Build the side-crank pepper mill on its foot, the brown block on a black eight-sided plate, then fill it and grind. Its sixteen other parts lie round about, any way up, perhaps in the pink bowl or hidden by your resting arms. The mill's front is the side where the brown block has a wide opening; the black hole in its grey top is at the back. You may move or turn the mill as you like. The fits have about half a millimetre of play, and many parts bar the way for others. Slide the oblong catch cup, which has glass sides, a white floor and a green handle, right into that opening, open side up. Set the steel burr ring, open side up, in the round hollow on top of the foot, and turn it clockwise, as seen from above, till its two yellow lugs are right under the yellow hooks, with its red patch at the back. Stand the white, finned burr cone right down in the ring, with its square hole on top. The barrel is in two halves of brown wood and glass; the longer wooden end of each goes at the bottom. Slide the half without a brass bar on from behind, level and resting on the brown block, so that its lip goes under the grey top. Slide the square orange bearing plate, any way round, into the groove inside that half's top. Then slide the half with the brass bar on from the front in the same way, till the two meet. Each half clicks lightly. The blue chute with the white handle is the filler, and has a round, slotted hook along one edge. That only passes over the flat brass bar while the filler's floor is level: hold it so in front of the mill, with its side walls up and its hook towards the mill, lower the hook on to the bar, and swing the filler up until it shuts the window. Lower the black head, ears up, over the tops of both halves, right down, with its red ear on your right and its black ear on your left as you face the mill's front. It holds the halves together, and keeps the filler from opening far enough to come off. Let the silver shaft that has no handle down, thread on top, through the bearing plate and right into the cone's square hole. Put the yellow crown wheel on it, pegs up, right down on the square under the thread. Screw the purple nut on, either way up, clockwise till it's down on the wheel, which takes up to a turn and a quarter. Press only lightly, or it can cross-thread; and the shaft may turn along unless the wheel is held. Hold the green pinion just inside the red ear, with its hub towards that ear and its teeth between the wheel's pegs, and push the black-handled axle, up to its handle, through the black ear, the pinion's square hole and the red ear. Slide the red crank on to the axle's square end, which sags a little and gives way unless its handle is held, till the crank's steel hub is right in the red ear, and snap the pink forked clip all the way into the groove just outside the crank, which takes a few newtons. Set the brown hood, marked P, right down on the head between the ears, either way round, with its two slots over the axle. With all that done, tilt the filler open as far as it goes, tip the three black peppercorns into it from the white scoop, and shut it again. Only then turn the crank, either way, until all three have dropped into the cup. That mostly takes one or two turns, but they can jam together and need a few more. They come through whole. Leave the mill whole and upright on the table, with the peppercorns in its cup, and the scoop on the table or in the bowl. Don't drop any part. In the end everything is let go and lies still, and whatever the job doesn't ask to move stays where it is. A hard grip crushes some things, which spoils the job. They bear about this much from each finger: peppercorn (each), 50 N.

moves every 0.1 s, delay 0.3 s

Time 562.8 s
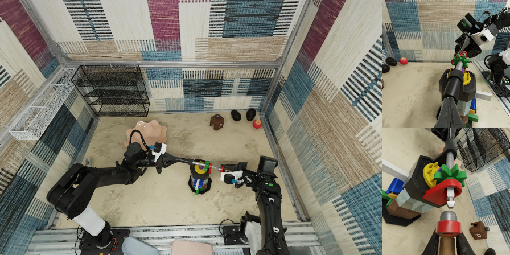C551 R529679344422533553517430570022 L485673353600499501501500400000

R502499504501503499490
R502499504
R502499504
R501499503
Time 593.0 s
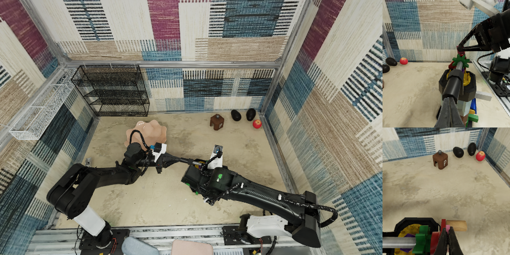C551 R523667345522552582597500474004 L485673353600499501501500400000

R501489502
R500489502
R501491502
R501494502
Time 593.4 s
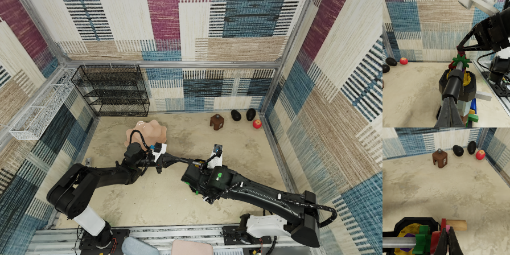C551 R523667345522553582597500474004 L485673353600499501501500400000

R501496502
R501496501
R501496501
R501496501
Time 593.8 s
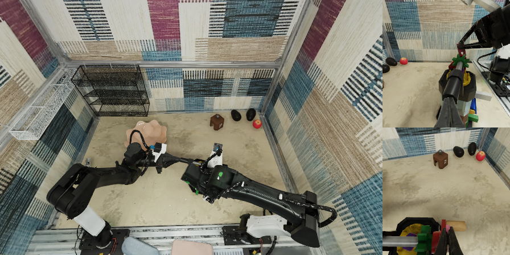C551 R523666345521553582597499475004 L485673353600499501501500400000

R501497501
R501497501
R501498501
hold
hold
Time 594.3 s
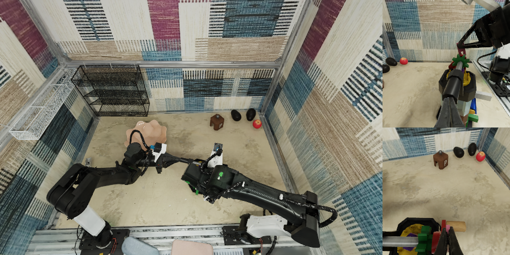C551 R523665345521553582597500475004 L485673353600499501501500400000

hold
hold
hold
R501502500
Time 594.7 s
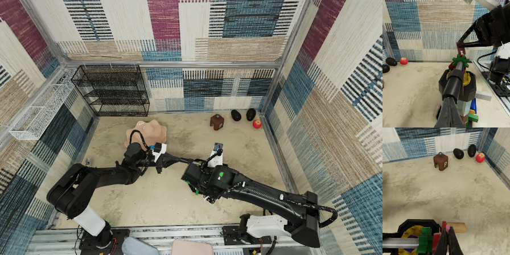C551 R523664345521552583597501475004 L485673353600499501501500400000

R501503500500501500497
R500505499
R500506499501501500497
R500506499
R501507500
R501507499
R501507499
R501507499
R500506499
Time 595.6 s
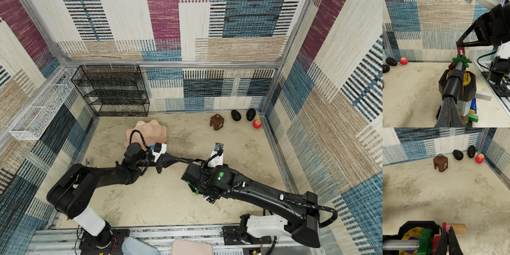C551 R523664346522551583596502474004 L485673353600499501501500400000

R500503499
hold
hold
hold
